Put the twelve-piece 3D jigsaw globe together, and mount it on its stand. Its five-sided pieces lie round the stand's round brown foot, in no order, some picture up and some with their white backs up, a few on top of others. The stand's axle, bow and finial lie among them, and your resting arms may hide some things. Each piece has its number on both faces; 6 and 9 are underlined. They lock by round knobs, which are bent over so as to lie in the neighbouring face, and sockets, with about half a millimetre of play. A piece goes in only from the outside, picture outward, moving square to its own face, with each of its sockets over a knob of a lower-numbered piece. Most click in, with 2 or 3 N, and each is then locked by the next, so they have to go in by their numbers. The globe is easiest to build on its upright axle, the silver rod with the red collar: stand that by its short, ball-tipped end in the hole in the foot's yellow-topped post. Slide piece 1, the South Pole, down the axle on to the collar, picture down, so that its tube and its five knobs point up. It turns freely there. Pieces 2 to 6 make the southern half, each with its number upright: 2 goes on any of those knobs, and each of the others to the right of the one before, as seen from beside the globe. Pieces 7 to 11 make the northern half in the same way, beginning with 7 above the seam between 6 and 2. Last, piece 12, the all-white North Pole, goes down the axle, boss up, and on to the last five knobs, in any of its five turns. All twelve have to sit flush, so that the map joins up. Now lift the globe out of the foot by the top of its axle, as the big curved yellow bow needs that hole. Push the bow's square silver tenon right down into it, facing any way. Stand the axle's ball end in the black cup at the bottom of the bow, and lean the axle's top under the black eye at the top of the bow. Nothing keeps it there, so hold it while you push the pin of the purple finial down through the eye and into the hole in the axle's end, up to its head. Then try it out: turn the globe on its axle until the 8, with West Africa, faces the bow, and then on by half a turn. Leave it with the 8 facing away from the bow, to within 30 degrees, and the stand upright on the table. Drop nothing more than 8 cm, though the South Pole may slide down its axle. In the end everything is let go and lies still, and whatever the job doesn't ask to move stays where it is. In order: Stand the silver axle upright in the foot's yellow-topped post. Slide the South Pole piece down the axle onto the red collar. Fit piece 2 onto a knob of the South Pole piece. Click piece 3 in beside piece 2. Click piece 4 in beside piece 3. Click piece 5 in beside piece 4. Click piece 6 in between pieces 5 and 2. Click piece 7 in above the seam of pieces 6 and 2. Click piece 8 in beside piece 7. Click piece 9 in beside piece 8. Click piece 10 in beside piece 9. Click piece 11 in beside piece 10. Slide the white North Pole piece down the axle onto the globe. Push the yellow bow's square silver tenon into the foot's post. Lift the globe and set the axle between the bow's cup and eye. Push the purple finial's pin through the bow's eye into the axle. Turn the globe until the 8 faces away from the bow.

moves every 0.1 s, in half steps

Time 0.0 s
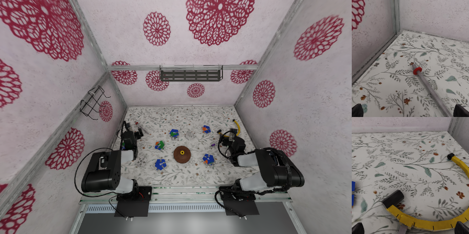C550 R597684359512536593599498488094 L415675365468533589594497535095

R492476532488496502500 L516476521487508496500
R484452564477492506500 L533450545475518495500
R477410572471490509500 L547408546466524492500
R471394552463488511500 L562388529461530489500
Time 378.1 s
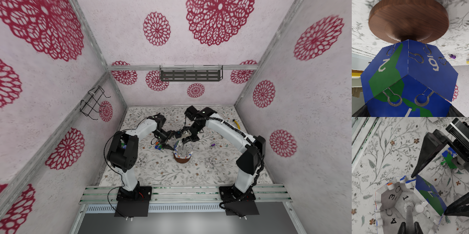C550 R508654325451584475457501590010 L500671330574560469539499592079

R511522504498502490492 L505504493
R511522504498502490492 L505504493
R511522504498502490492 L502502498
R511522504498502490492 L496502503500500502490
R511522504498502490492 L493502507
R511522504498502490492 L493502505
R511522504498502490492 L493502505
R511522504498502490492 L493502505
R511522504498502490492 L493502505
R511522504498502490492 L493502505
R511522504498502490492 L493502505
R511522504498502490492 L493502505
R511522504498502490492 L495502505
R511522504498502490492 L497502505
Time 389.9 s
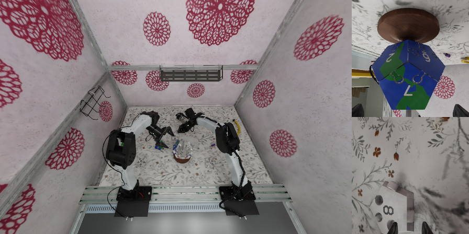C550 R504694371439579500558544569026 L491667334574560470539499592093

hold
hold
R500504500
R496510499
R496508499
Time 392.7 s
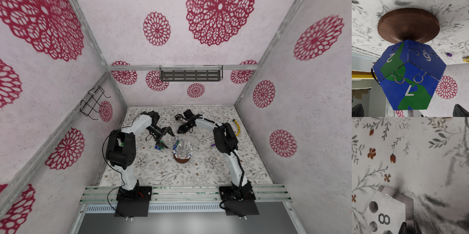C550 R502698371439579500558544569008 L491666333573561470542495591093

L490422467548528497500
L485416464550528497500
L482424461549528499500
L480432459547530501500
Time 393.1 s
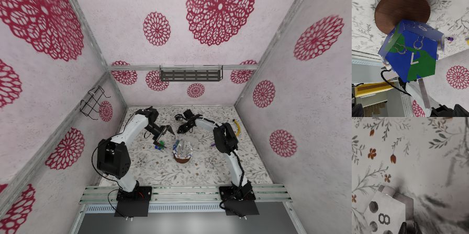C550 R502698371439579500558544569008 L490654329571566476553473581093

L480436457547530501500
L477436455549530501500
L477436453549530503500
L477438451549530503500
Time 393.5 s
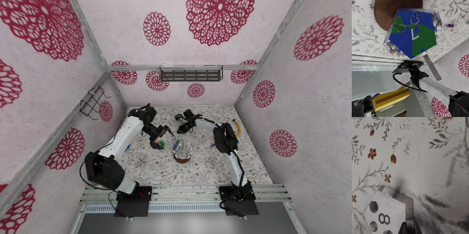C550 R502698371439579500558544569008 L488645322568571482563457565093

L475442454549532503500
L476452458549530503500
L477462462550530505500
L482472471552532505500
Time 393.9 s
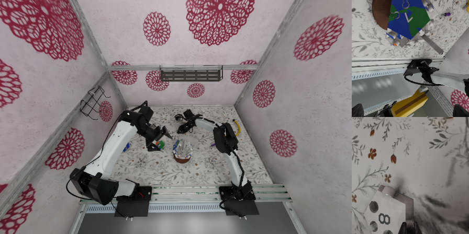C550 R502698371439579500558544569008 L485638316566574487570446547093

L484480479552532505500
L488492488548528505500
L491500496544526506500
L494506503542524506500
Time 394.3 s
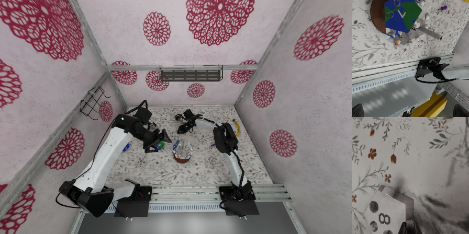C550 R502698371439579500558544569008 L484635312563577493576440526093

L496506509542522504500
R500474498 L499508514547522503500
R500450498 L499508516551524503500
R503422495492508501493 L502506520554526504500
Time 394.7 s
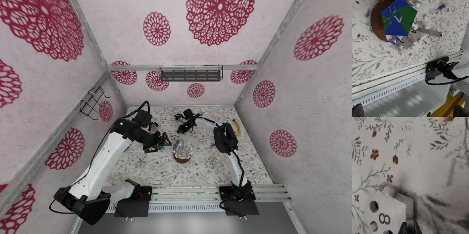C550 R502696371439579500558545568008 L484637311561579500579439505093

R504400491487514505493 L505504526553524502500
R505400485483518507493 L505502528547522503500
R506386477479522510493 L506504529547520503500
R505368473476526513493 L508502533551522503500
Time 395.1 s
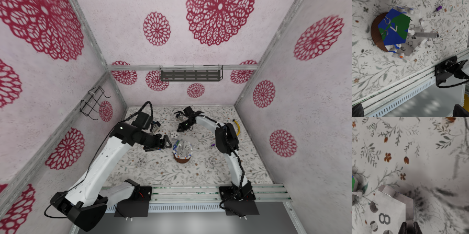C550 R501690369439579497562551560008 L484638312560580505580441489093

R504370479482524512493 L508502529547518501500
R504366477480526514493 L508498533549518501500
R509368470476528513493 L511498535551520501500
R511384471478524510493 L511496535547518501500
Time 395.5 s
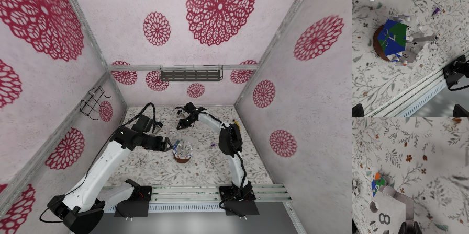C550 R501675366434575495566561544008 L485640313559580513579446470093

R513382469476526511493 L513496534549518501500
R512382467476526513493 L513492536549516501500
R514386465478524512493 L513492534549516501500
R513404473486518511493 L508486533540512499500
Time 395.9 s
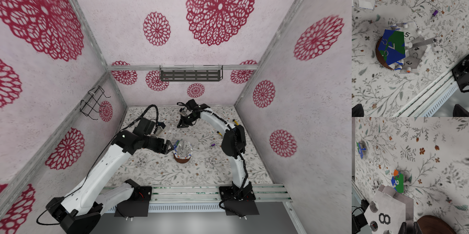C550 R501665362431572493568568527008 L486642314559579519577453457093

R512410477489514508493 L508486533538510497500
R512420479489514508493 L508486529536508497500
R512422479491512508493 L507486527534508498500
R514426479493512507493 L509484525532508498500
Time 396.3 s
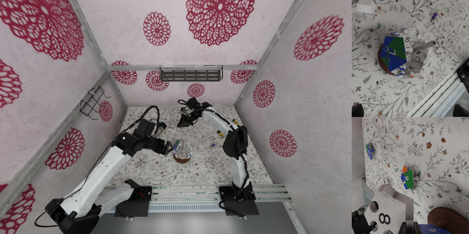C550 R501660360430571491569571518008 L487643315559577523575457450093

R513426481495510507493 L509482527530506496500
R513426483499508506493 L509484525530506496500
R511428484499508506493 L506484523528504497500
R513428481500508508493 L506484523528504497500
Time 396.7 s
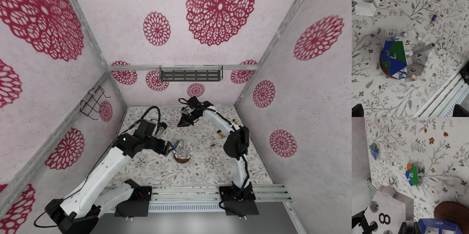C550 R502657359429570490569572511008 L488643316560576525574460446093

R513430481501506508493 L506482523528504497500
R512436486503504507493 L506482521526504497500
R512444488505504505493 L506482521524502496500
R510450490505502505493 L504482520522502496500
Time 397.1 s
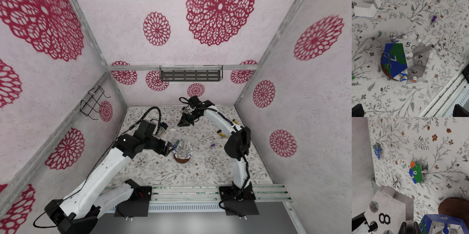C550 R502655358428569490568572509008 L488643317559576526573462443093

R511450492507502505493 L504482520519500494500
R511450492507502505493 L504482520519500494500
R511452494507502505493 L503484518517500495500
R509456494507502505493 L505486515511500496500
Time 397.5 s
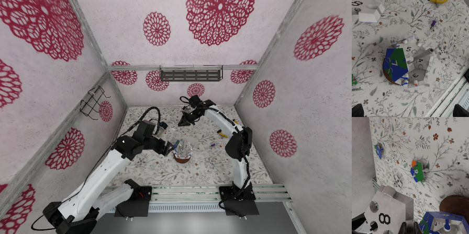C550 R502653358428569491568573508008 L488642317561574530573464441093

R506466497507500505493 L504492511508500499500
R502486498 L501496508
hold
R498512500
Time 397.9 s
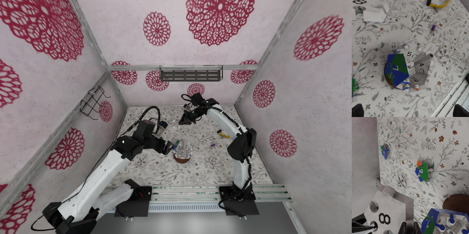C550 R503647357426567493566574511008 L488641319561572533572466440093

R498512502
R500512502
R500512502
R498512500
R500512500
R498512500
R498510500
R498508502
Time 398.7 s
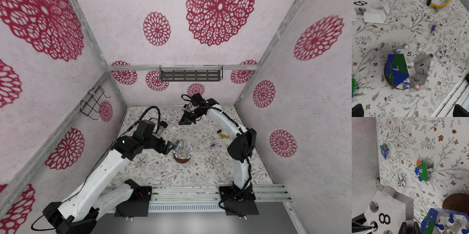C550 R503647357426567493566574511008 L488641319561572533572466440093

R498508502
R498506502
R498506502
R498506502
R498506502
R498504502
R500506500
R500506500
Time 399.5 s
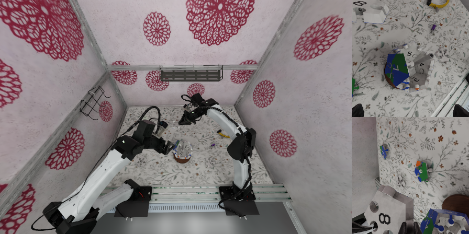C550 R503648357426567493566574511008 L488641319561572533572466440093

hold
R504474487488508502493 L504500501510504500500
R507448472478514504493 L509500506523510502500
R510438466474518505493 L510500508527512503500
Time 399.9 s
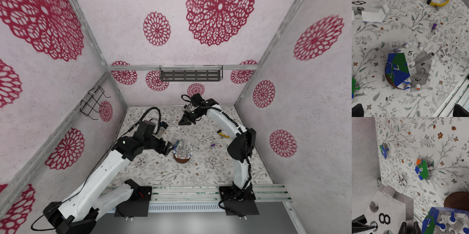C550 R503648356426567491567574505008 L489642319561572533571468438093

R514414455469520508493 L512494512535514504500
R516394446467524510493 L515488517543514502500
R518384446473522509493 L513488516541514500500
R523372439474522511493 L514486518543514500500
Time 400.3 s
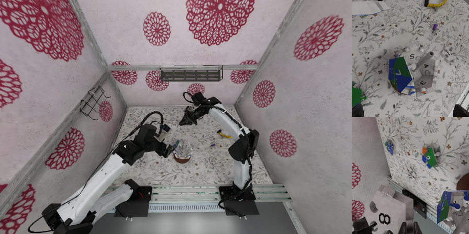C550 R504641352424564488565575487008 L490644319561569539567480429093

R524372434470524512493 L516480519545514502500
R525392436469522510493 L515480517543512500500
R528394432465522509493 L515478517545512500500
R529394429465522509493 L515476517547512499500
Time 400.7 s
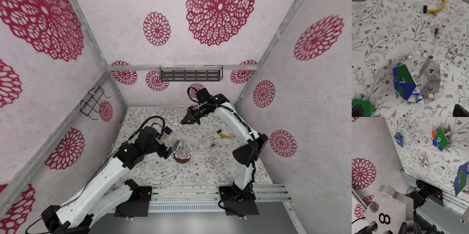C550 R506629345421560487561574471008 L491644320563563545562493422093

R528400434467520508493 L515476517545510500500
R531400427463522509493 L517472517549512501500
R530402423459524508493 L515470517553512500500
R528420430459522508493 L517468513559512501500
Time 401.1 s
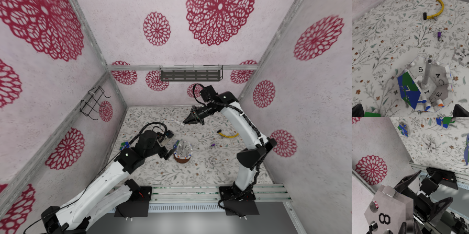C550 R508620338419556485556569455008 L493645321564558551558507419093

R523436441463520507493 L517464513563512500500
R518458454465518507493 L514456512565510498500
R514476465466516504493 L512452512565508498500
R507496474464516505493 L512450510567506498500
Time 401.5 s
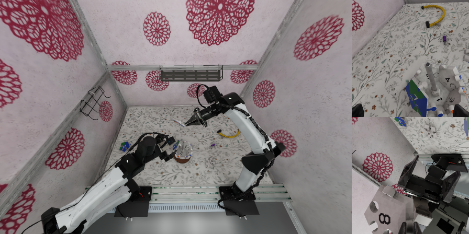C550 R510616332417552482551560439008 L494645321566546559551529419093

R504506479465518507493 L511448506566506496500
R502526479461520507493 L507448505566502496500
R500536480461520509493 L502444502566500494500
R499516486474516511493 L501444504551500492500
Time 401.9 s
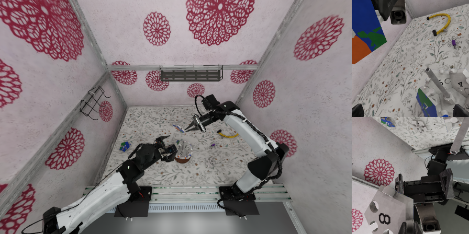C550 R510627329416548477545541421008 L495643320569530566545554429093

R499514486478514512493 L498444502547498491500
R501508486482514512493 L498446500545498492500
R506514478479512510493 L497456494543498492500
R505502483483510509493 L497460496535498491500
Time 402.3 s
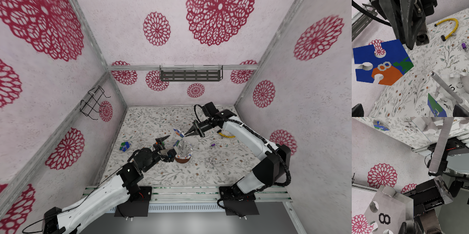C550 R511636327414544476540531413008 L495641319569519569544565438093

R502484491492508510493 L493456493541496490500
R501470496500506508493 L487452486549494489500
R503464493503504507493 L487456484549494489500
R504466491503502507493 L485450486547492489500
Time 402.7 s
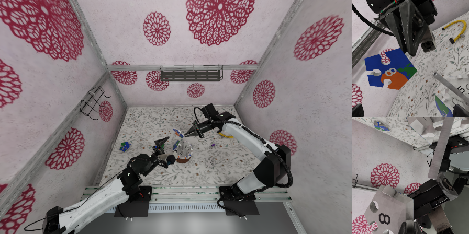C550 R510637327412542477537529412008 L494641317569509571543574449093

R506468489501502506493 L487446494536492487500
R508472488 L491454498528494487500
R506476491 L492462500520496488500
R505486493 L494468499516498489500
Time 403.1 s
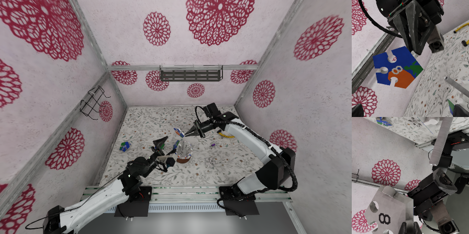C550 R511633326411540478536531412008 L493637317568498573545580460093

R502498498 L499470504512498490500
R500504500 L503474507510498490500
R500506500 L507478513509498492500
R500504500 L507480515507498493500
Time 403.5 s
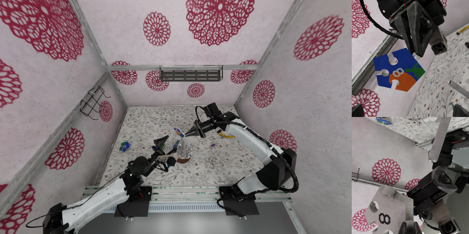C550 R511632326411540478536531412008 L494636318568495573546581463093

L507476515508498490500
L502472510508498490500
L499468504508498490500
L496466501508498488500
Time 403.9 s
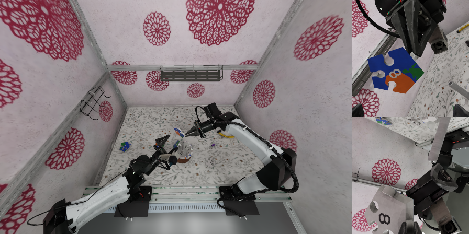C550 R511633326411540478536531412008 L496637319567496574545581463093

L496468501508498488500
L496470501506498491500
L496472501506500491500
L498478500505500493500
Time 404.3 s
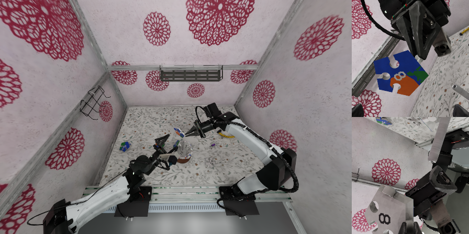C550 R511633326411540478536531412008 L496635319567493574547581465093

L498482500503500493500
L498486500
L498490500
L500494502
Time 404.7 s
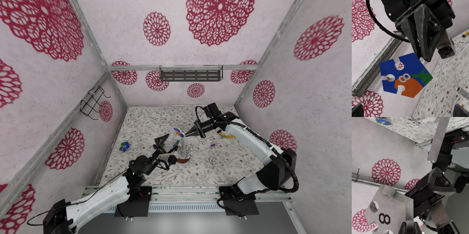C550 R511633326411540478536530412008 L495634319567491574549580466093

L500496502
L500494500
L500494500
hold
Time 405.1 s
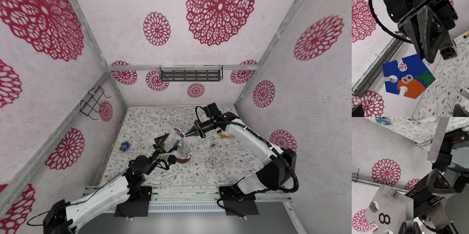C550 R511633326411540478536530412008 L495633320567490574549580466093

hold
hold
hold
L515502514
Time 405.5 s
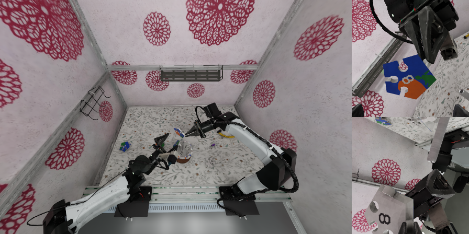C550 R511633326411540478536530412008 L495632320567490574550580466094

L525500526496500503500
L533498533
L522496520
L519494513
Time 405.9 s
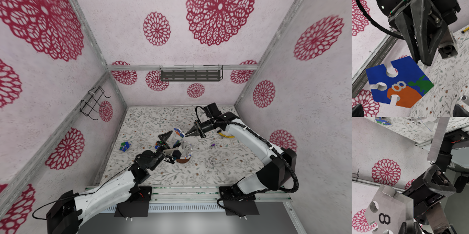C550 R511633326411540478536530412008 L499635325566495575547580464094

L516486509
L519488513
L514492508
L513492506
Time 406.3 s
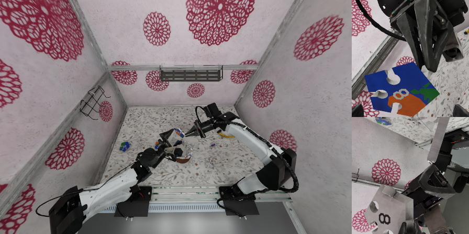C550 R511633326411540478536530412008 L501634327565494576548580464094

L515492505
L515494505
L515494505
L515494505
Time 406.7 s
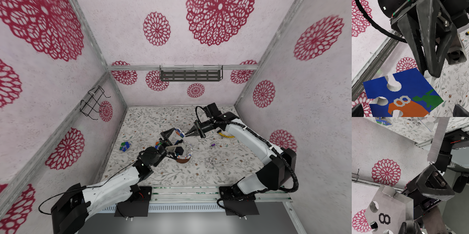C550 R511633326411540478536530412008 L502633329565494576549580465094

L515496503
L510496500
L507498497
L505498495
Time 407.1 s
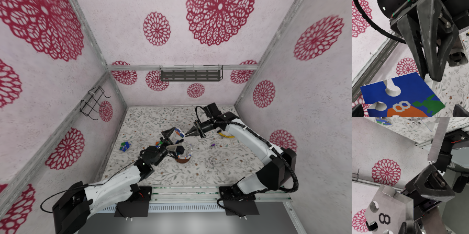C550 R511633326411540478536530412008 L503633330565493575549580465094

L505498495
L505498495
L506500497
L504500497
hold
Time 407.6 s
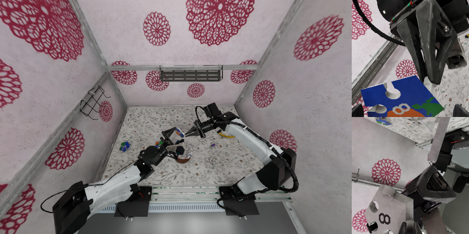C550 R511633326411540478536530412008 L504633329567493574548580464094

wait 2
L500498500
L498496500
L498496500
hold
